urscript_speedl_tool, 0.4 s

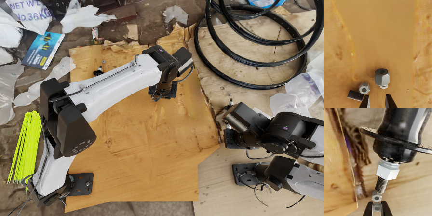R 261 521 61, 1 100 5, 100 0 -3, 11. L 7 514 250, 0 99 14, 99 2 -14, 20. Camera 547, 1 94 35, 100 -1 0

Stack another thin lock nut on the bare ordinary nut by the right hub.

speedl(in_tool([0.000, 0.000, 0.005, 0.00, 0.00, 0.00]), a=5) # right
rq_move(255) # right
speedl(in_tool([-0.004, 0.000, 0.025, 0.00, 0.00, 0.00]), a=5) # left
rq_move(204) # left
